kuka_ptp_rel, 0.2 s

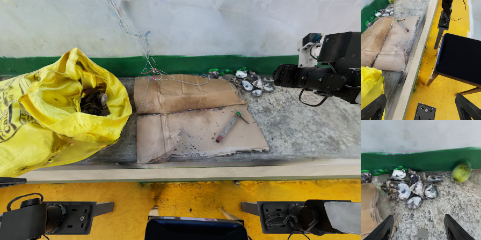R joints -1 91 59 -12 2 2, 440 -376 137, 72 -5 -70, -7 -100 0, 68. L joints -73 27 66 -78 1 1, 36 235 292, 21 -75 -63, -96 -27 0, 94. Camera 68 -5 547, 43 -1 -90, 0 -100 1

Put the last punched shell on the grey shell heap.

R: PTP_REL {A1 0.04, A2 -0.05, A3 0.00, A4 -0.09, A5 0.01, A6 0.02}
R: GRIP(68.9)
L: GRIP(94.5)
